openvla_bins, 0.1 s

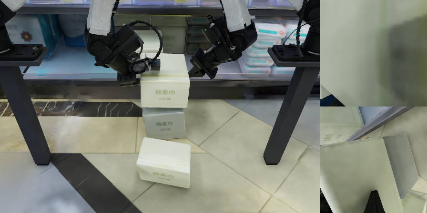R 102 -113 992, -64 39 66, 68 70 24, 0. L -77 -108 972, 37 21 90, 1 97 -23, 60. Camera 361, 1 -77 -64

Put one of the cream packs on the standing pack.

124 121 123 129 128 131 0 129 121 124 127 131 128 162
